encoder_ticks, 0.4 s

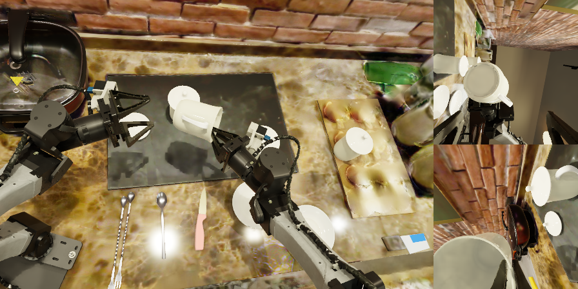R joints 32 86 45 31 -23 90, 348 -15 224, 57 81 -17, -15 -9 -98, 9. L joints -11 62 29 36 40 -99, 308 139 284, 62 -78 5, 6 11 99, 92. Camera 1 14 862, 45 -7 -89, 25 -95 20
2411,3029,2559,2402,1791,3074,9,1920,2748,2380,2457,2507,920,92

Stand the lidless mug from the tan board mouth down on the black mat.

2431,3035,2574,2463,1815,3077,0,1896,2766,2390,2490,2476,903,93
